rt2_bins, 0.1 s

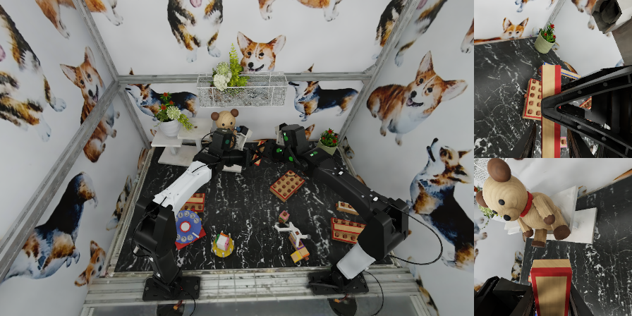R 419 -41 296, 65 56 -52, 8 -73 -68, 31. L 398 -19 284, 37 -83 -41, -65 -55 53, 32. Camera -130 71 884, 65 -2 -76, -3 -100 0

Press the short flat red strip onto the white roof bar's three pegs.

0 128 128 128 128 128 128 255 124 134 132 128 128 128 165
